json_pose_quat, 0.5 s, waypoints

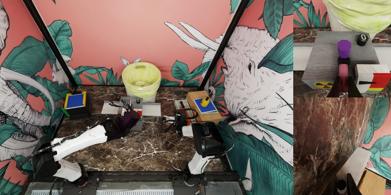R 414 -291 48, 82 -8 -56, 57 9 82, 18. L 312 47 229, 86 -4 -51, -5 -100 0, 14. Camera -122 -35 904, 63 -3 -77, -1 -100 3
{"right": {"position": [0.414, -0.291, 0.048], "rotation": [0.369, 0.611, 0.639, 0.288], "gripper": 0.018}, "left": {"position": [0.312, 0.047, 0.229], "rotation": [0.013, 0.868, -0.019, 0.497], "gripper": 0.014}}

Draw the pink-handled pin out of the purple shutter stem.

{"right": {"position": [0.387, -0.282, 0.076], "rotation": [0.327, 0.616, 0.641, 0.319], "gripper": 0.036}, "left": {"position": [0.266, 0.053, 0.228], "rotation": [0.006, 0.868, -0.025, 0.496], "gripper": 0.000}}
